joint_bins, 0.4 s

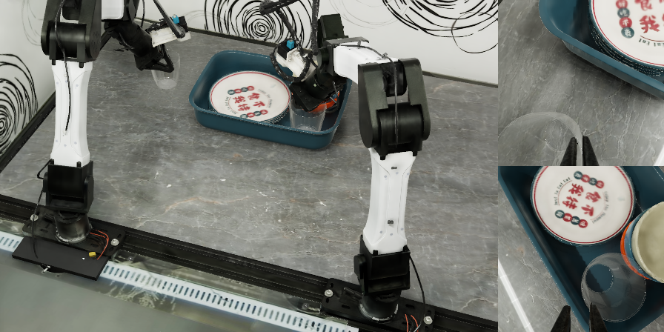R joints 28 103 79 -34 -14 -27, 376 -52 144, 34 45 -83, 85 -52 7, 15. L joints 10 121 90 -39 32 65, 479 300 82, 37 -46 -80, -85 -52 -10, 6. Camera -765 -302 1089, 68 22 -70, 31 -95 0

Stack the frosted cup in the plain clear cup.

117 127 153 74 96 90 54 128 127 170 77 131 140 3
